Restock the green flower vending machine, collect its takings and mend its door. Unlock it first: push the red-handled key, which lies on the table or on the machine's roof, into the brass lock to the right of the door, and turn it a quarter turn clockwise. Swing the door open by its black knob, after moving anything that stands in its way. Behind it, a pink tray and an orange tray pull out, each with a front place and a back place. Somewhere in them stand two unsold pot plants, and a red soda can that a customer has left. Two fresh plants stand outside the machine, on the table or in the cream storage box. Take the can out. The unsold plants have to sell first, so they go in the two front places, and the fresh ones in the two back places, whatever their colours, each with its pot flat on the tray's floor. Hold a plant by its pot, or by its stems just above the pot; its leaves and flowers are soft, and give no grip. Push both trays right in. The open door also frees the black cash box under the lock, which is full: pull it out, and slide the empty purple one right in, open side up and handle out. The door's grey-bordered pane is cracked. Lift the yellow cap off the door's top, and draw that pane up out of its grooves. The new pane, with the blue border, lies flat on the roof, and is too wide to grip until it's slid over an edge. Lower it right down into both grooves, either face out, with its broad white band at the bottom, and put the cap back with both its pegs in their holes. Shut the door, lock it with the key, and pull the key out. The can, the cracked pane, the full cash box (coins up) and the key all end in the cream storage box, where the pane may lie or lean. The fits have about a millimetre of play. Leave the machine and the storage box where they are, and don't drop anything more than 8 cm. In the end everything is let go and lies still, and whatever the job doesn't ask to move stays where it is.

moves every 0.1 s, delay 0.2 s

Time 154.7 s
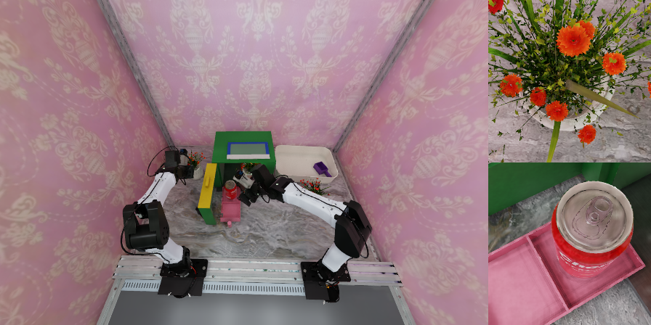C552 R496683350443575534551500586088 L424687387503576565600498498049

R504503511
R504503511
R504502511
R504502511
R504502510
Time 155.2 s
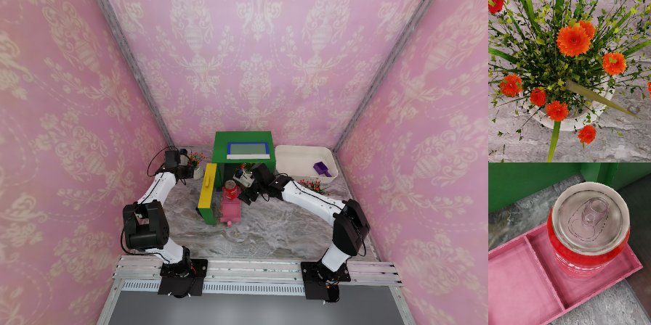C552 R496683351443575533550500586088 L424687387503576565600498498049

R502502505
hold
hold
hold
hold
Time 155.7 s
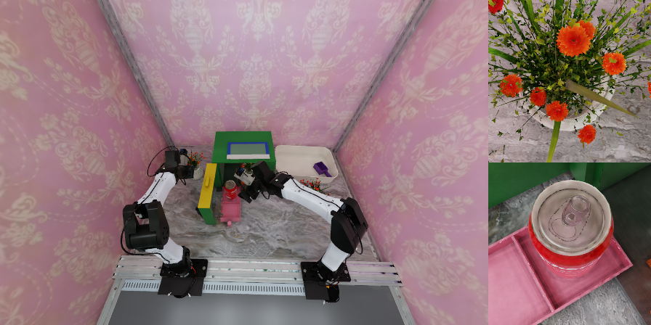C552 R497684353444576533552501585088 L424687387503576565600498498049

R489506506
R479512511
R471518516
R469520517
R476511511
R478507511503501502500
R481504511503502502500
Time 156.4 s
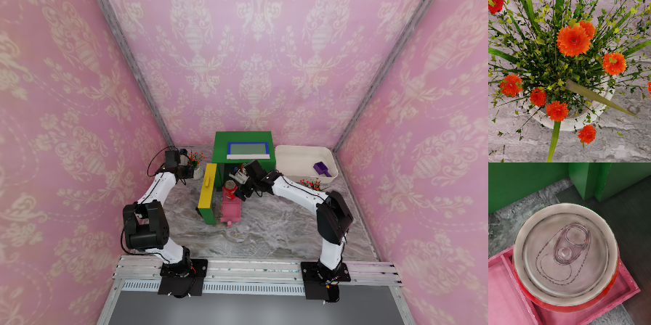C552 R490691358445578531551502586088 L424687387503576565600498498049

R483503511503502502500
R485507509502502501500
R488508507502502500500
R488506508502502501500
R490503506502502501500
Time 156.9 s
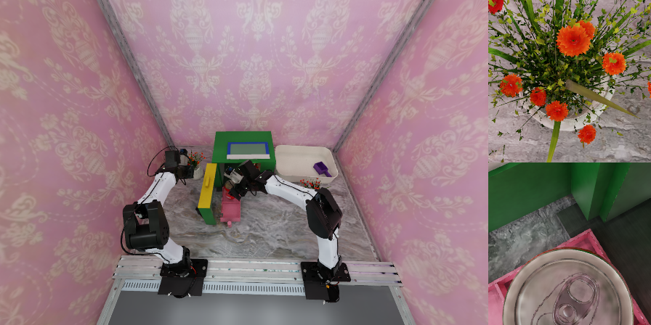C552 R485694362444577531550502586088 L424687387503576565600498498049

R491502506502502501500
R491503505502502501500
R490504506503502501500
R490506505502502500500
R491505505502502500500
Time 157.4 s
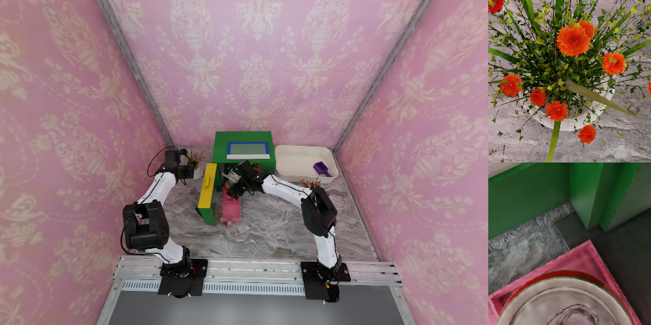C552 R482696363444577531550502586088 L424687387503576565600498498049

R493502505502502501500
R496500503502503501500
R496500503502503501500
R497500503502502500500
R497500502
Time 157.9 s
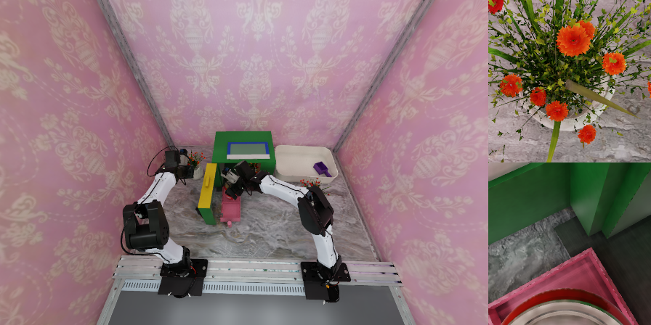C552 R480698364444577531551502586088 L424687387503576565600498498049

R498501501
R498500501
hold
hold
hold
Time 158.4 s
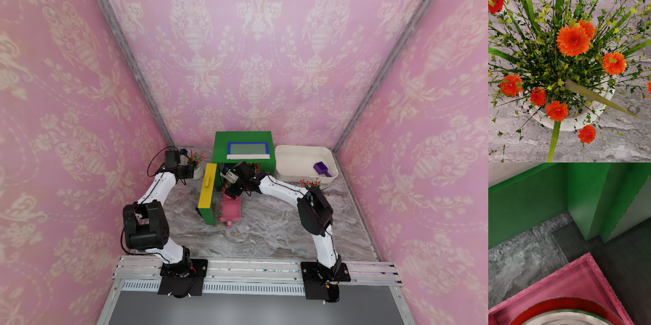C552 R479698365445576533552500586088 L424687387503576565600498498049

hold
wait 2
R500500500500500501462
R500500500500500501462
R500500500500500500480
R501500501500500500487
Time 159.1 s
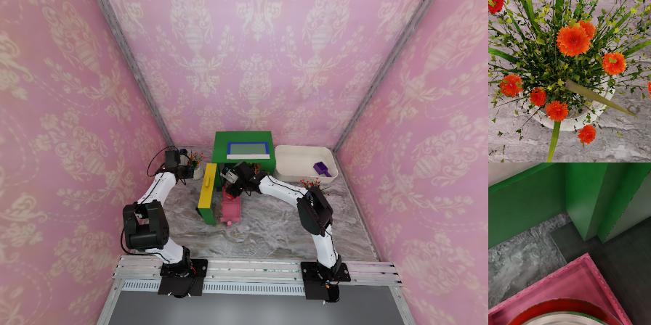C552 R479698365445576533552500585067 L424687387503576565600498498049

R501500501500500500487
R501500500500500500487
R501483500
R501466500
R501449501
R498434502
R504427501503502504490
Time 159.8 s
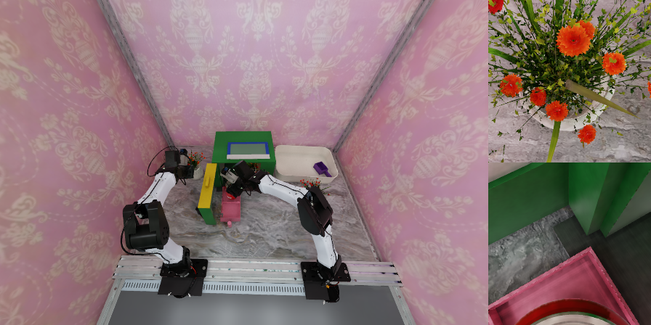C552 R480697364446578532552501585064 L424687387503576565600498498049

R513429496503503503490
R529446488501505502490
R541451483502506503490
R546449481504508505490
R536451489506507506490
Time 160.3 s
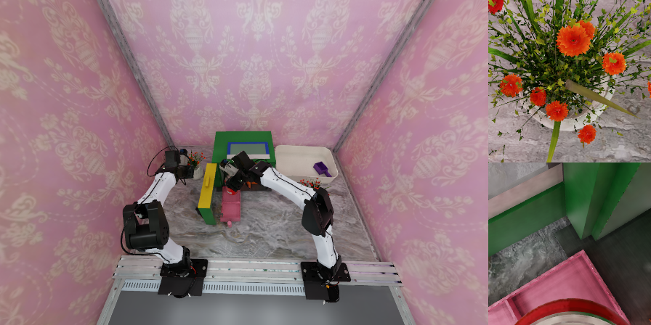C552 R481683364449580531553501585064 L424687387503576565600498498049

R533454493507507507490
R534460493507507507490
R541466488505508506490
R532464493506507506490
R531460494507507507490
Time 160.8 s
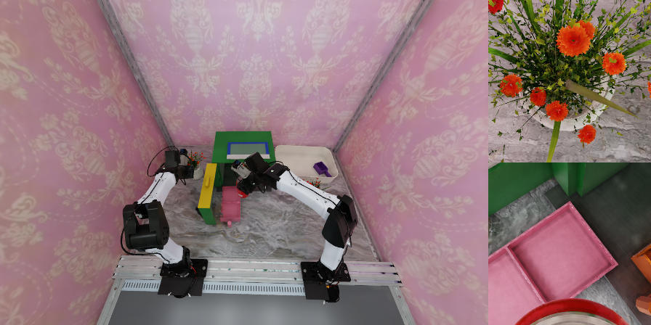C552 R496677357452581534560501580064 L424687387503576565600498498049

R533461492507507507490
R541466487506508506490
R533467491507507506490
R534467492507507506490
R535469493506507505490
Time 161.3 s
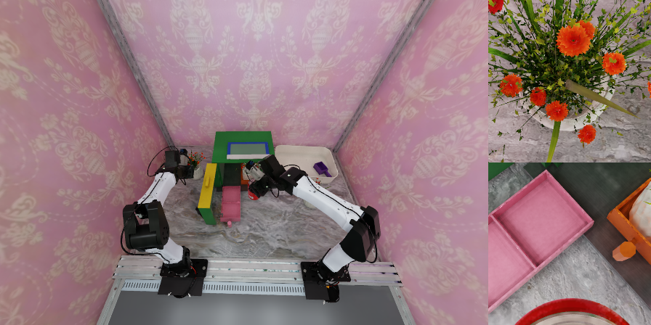C552 R509673352455581538567501575064 L424687387503576565600498498049

R543472491505509505490
R534473492505507504490
R535474497506508504490
R536475503505508504490
R544478507505510504490
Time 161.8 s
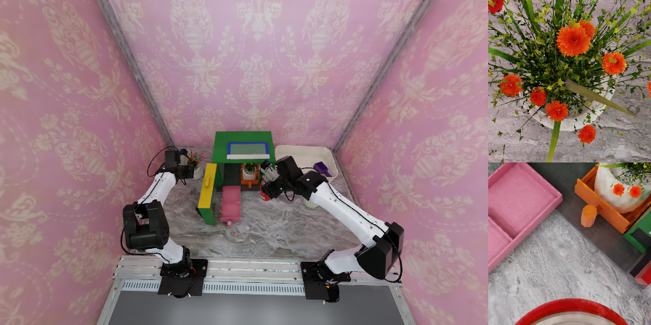C552 R524667348459580544574501567064 L424687387503576565600498498049

R534479504505507504490
R528480508505505504490
R525480516505504504490
R527481523505505504490
R521480521506504503490
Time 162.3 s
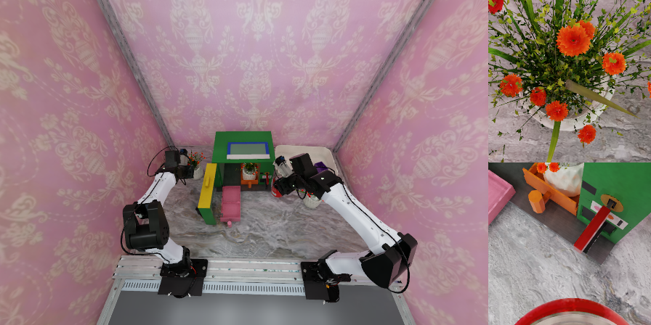C552 R539665352466580550583501556064 L424687387503576565600498498049

R513480527507503503490
R509479532507502504490
R511479540507503504490
R510478534508503504490
R509477535508503503490
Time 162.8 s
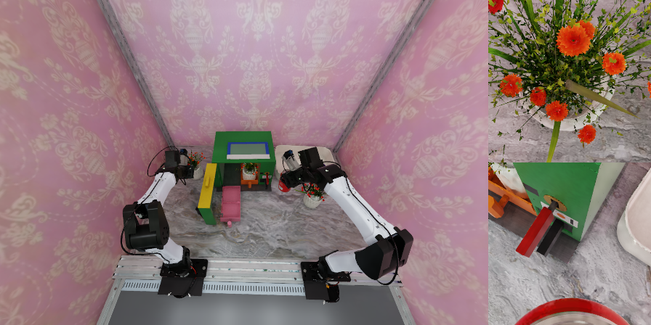C552 R548666360471581551587501548064 L424687387503576565600498498049

R507476537509502504490
R509475545509503504490
R509477536509503503490
R509478536509503503490
R509476537509503503490
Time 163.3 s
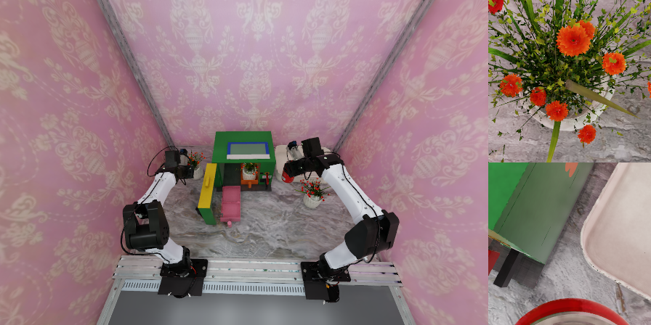C552 R555667375476581553592501540064 L424687387503576565600498498049

R512474545509505503490
R511476536509504502490
R511478534508504502490
R512479535507504502490
R515477544508506502490
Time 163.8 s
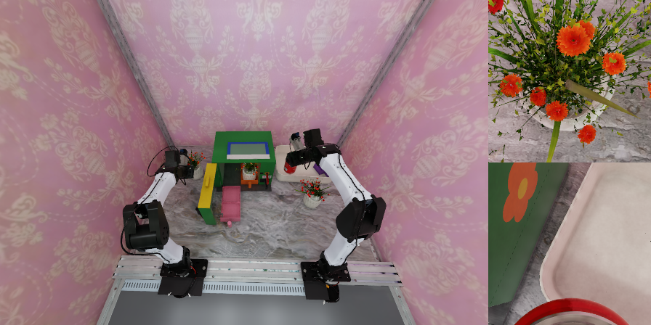C552 R560667389479580556594501534064 L424687387503576565600498498049

R513478535507505502490
R514482532506506501490
R514485532505506501490
R515485538506507501490
R515498536506506501490
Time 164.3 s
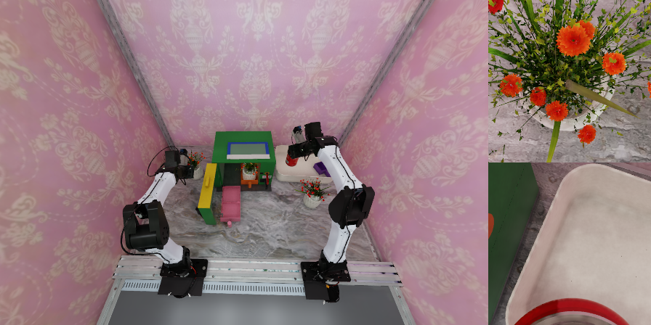C552 R565668402483580558596501528064 L424687387503576565600498498049

R513509529505505501490
R508504518505503501490
R504507518507502501490
R503511518509501501490
R503518520509501501490
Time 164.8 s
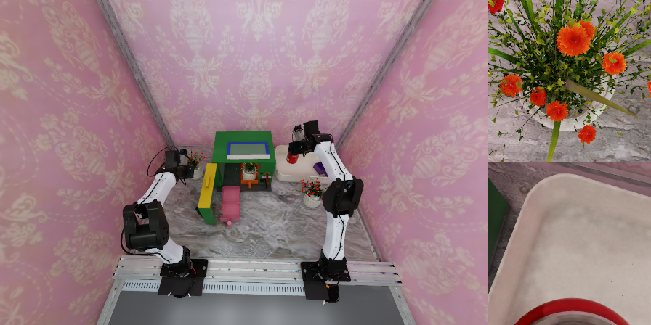C552 R570676412486581557598501522064 L424687387503576565600498498049

R503521522509501501490
R503518525510501501490
R503515526511501501490
R504505522510501501490
R504501520510500501490
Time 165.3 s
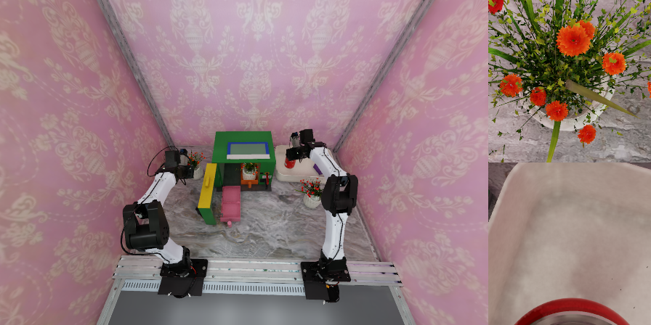C552 R570692415486582556598501522064 L424687387503576565600498498049

R504496519510500501490
R504492517510500501490
R503494515509500501490
R502494513508500501490
R502494513507500501490
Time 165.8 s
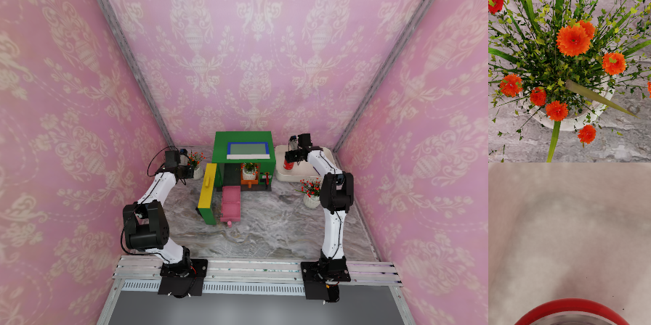C552 R570699418487581558598501521064 L424687387503576565600498498049

R502491512507500501490
R502494510506500501490
R503497509505500500490
R503499509505500500490
R503502508504500500490
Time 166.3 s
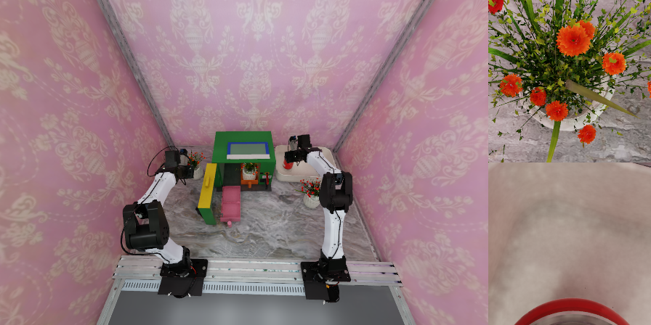C552 R570701420487579560598501521064 L424687387503576565600498498049

R503502506504500500490
R503501505
R504501503
R504501502
R504501502
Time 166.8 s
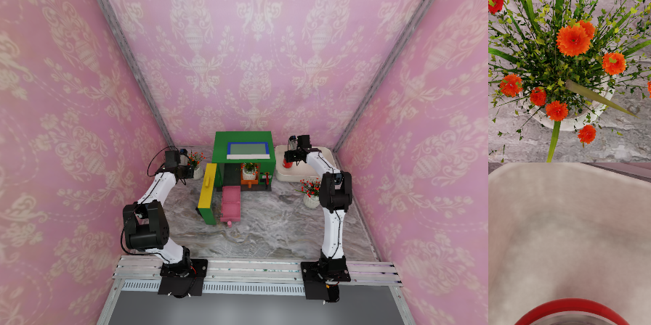C552 R570701422486577562598500521064 L424687387503576565600498498049

R504501502
R504501501
R503501500
R502501499
R502501499
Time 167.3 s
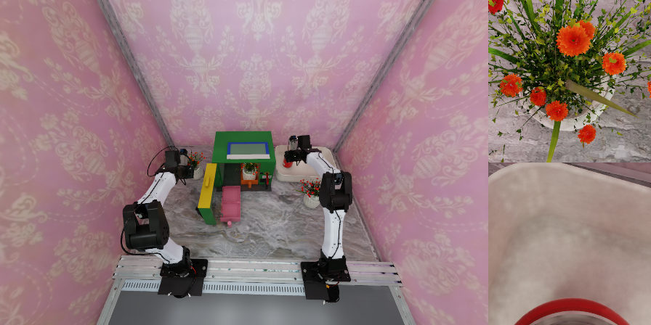C552 R570701423486576563598500521064 L424687387503576565600498498049

R502501499
R501501499499500500525
R501501499499500500525
R501501498499500500519
R498502498
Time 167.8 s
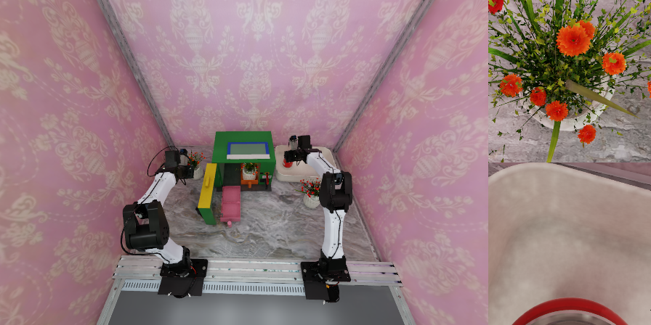C552 R571701423486576564598500521078 L424687387503576565600498498049

R496502497
R496501498
R498487492
R500474486
R502461481
R502446478
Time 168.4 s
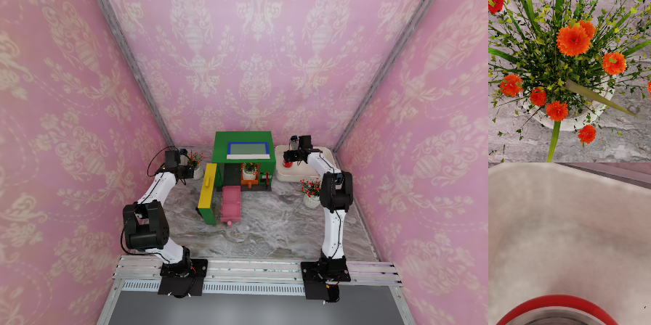C552 R572701422487577563598500520088 L424687387503576565600498498049

R505436471503499501495
R508436464504499501495
R511448456503499501486
R513460454503499502489
R512470456503499502494
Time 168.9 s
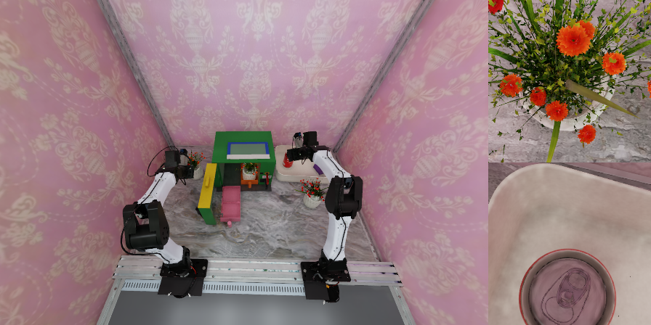C552 R573687413487576563598499521081 L424687387503576565600498498049

R511473457503499502489
R510471460505498502489
R509467461506498502494
R510467461507498502492
R511469460507498502492
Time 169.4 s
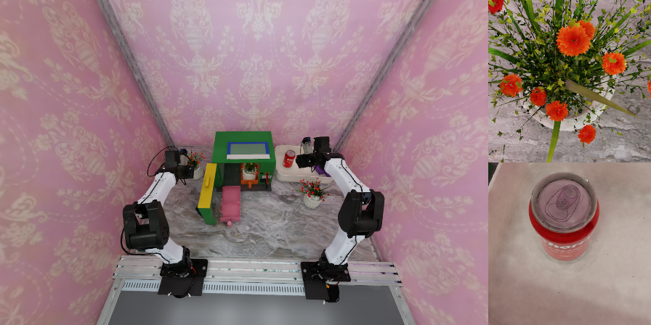C552 R578679395487577563598500521063 L424687387503576565600498498049

R511474458506497502495
R512478458505497502495
R512481458504496502500
R512484456502496502500
R512488455501495502500
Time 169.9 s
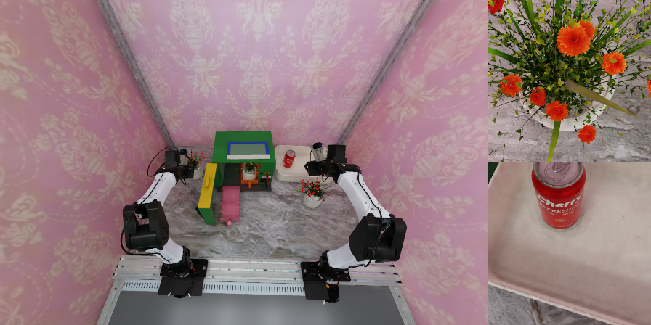C552 R583672381486573567598500521054 L424687387503576565600498498049

R512491454501494502500
R511494453500494502500
R510498453500493502500
R509500453500493502500
R508503454500492502500
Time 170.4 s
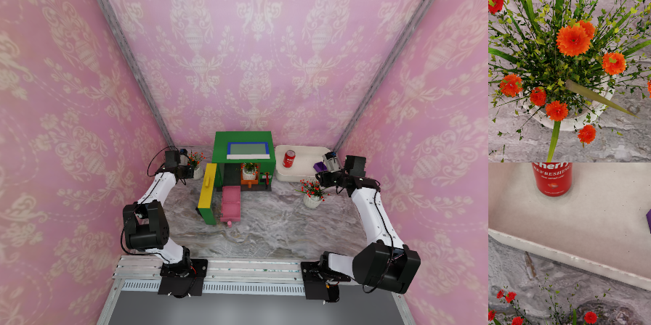C552 R591669364485571568598500522051 L424687387503576565600498498049

R505513458500492502500
R502521462500492502500
R500526467500492502500
R497516477501492502500
R496512485502493502500
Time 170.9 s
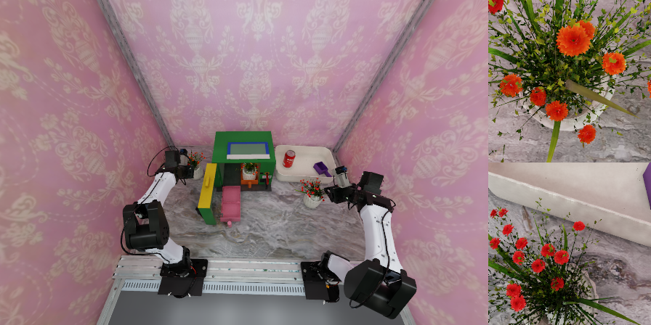C552 R598675347483572567597500525051 L424687387503576565600498498049

R494510490503493502500
R495512490503495502500
R496509492504496501500
R496504495505496501500
R496501497505496501500
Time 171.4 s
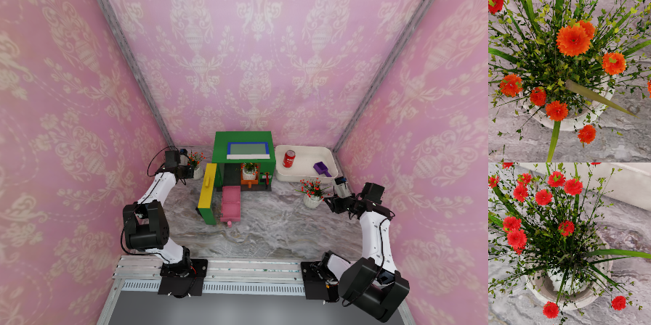C552 R599684340479573564596502529051 L424687387503576565600498498049

R497500498504497501500
R497501498504497501500
R497501497503498501500
R496502497503498502500
R496498498503498502500
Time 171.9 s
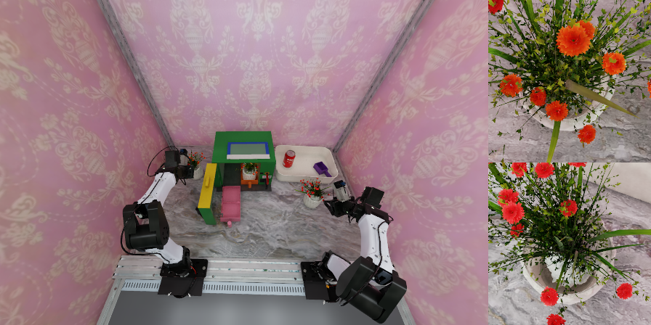C552 R599687339478573565595501531051 L424687387503576565600498498049

R496496499503498502500
R495494499503498501500
R495494499503498502500
R495494499503498502500
R495494499503498502500
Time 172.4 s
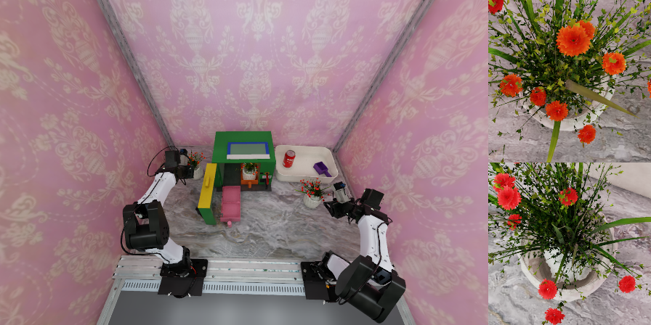C552 R600689338478573565595501531051 L424687387503576565600498498049

R495495499
R496497499
R498500499
hold
hold
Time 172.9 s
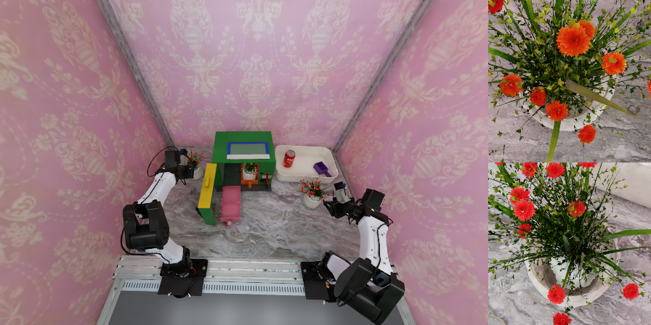C552 R599687338476570567595501533051 L424687387503576565600498498049

hold
hold
R496508510
R492515522
R494514521
R497513525500503498500
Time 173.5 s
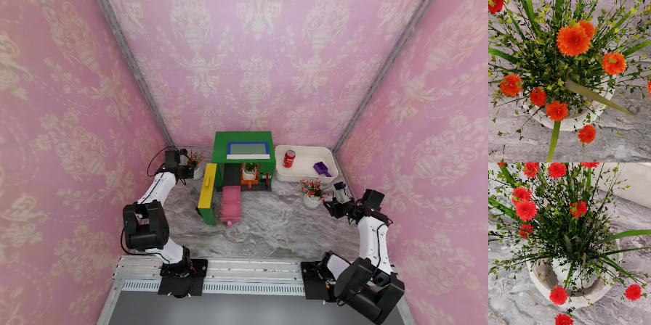C552 R597688339475570567594502534051 L424687387503576565600498498049

R502508526502505497500
R502508526502505497500
R501509524501504497500
R503507521501505497500
R503505520501504497500
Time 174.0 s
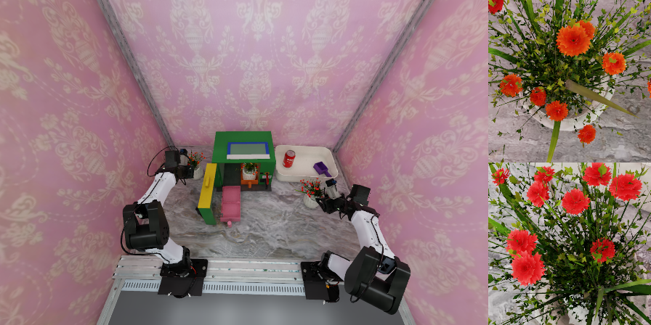C552 R593694346472571565593504536051 L424687387503576565600498498049

R504503516502504497500
R504502514502504497500
R503502514502503497500
R502504514501503498500
R502506513500503498500
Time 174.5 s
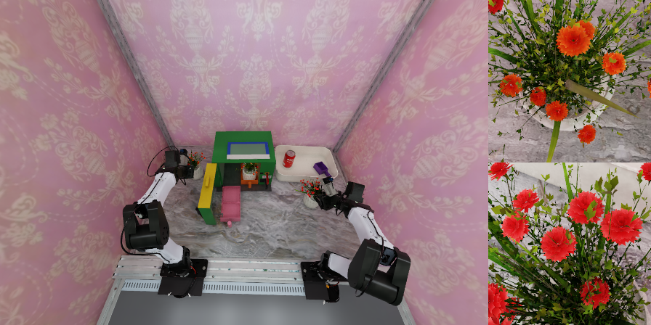C552 R593696351474571566594503534051 L424687387503576565600498498049

R502504513501503498500
R503501511501503497500
R503500510502503497500
R504499508501503497500
R504499507501503498500
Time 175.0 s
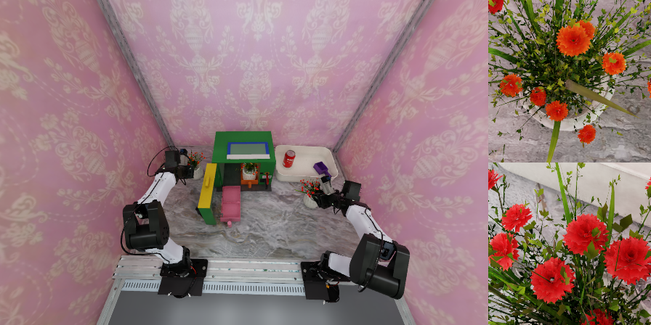C552 R592698353473571565594504534051 L424687387503576565600498498049

R504500506501502498500
R504500506501502498500
R503500506
R502499504
R502498503
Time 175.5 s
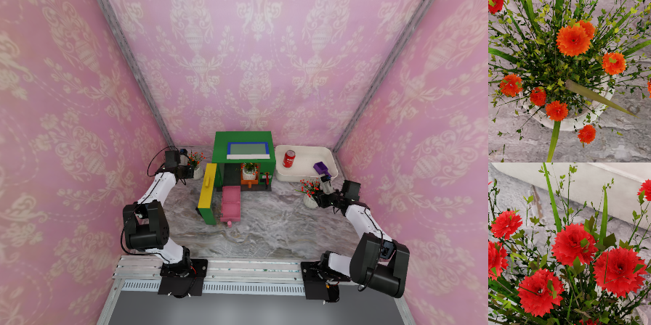C552 R593698354475571566594503533051 L424687387503576565600498498049

R501498502
R501498501
R500498501
hold
hold
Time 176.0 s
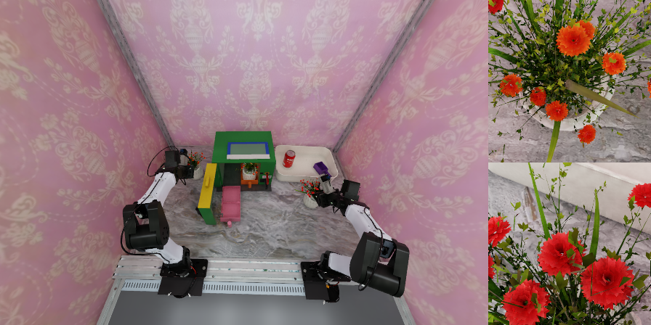C552 R593698355476571566595501532051 L424687387503576565600498498049

hold
hold
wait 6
R500500499500500500460
R500500499500500500460
R500500499500500500475
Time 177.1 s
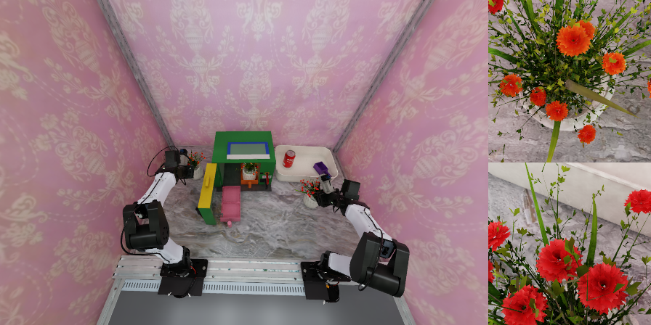C552 R593697355477571567595501532042 L424687387503576565600498498049

R500500499500500500490
R500500499500500500490
R500501499500500500490
R500486499
R500471499
R494457498500499500490
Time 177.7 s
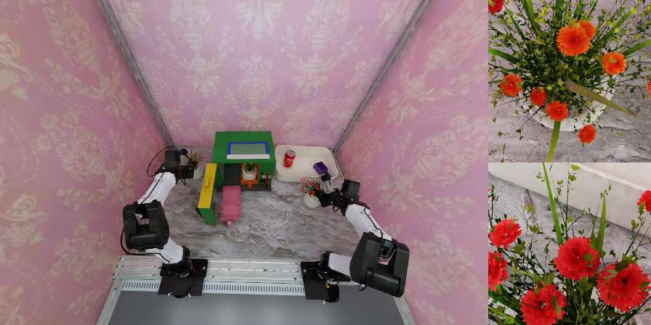C552 R593697355476571567595501532018 L424687387503576565600498498049

R488445498503497499490
R475449495505494499490
R465460491504491500490
R461473487502491501490
R461478487501491501490
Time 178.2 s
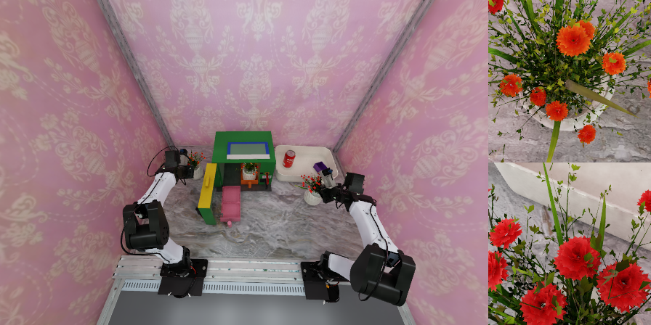C552 R590686354475572565594501534018 L424687387503576565600498498049

R462476489502492500490
R461472491505492500490
R461470493506492500490
R461471494506492501490
R461471495506493501490
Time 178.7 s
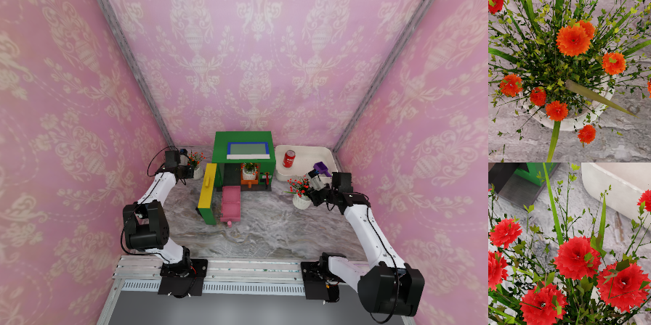C552 R571680347464574557587504550018 L424687387503576565600498498049

R461473497506493501490
R460474499506493501490
R459474501507493502490
R458476505507494502490
R457480509506494502490
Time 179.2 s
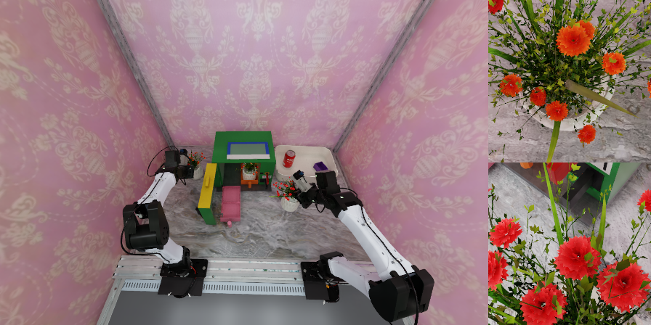C552 R553675342457575550578503562018 L424687387503576565600498498049

R456482512506494502490
R455481517507495503490
R453480520508495504490
R452479522509494505490
R452479526510494506490
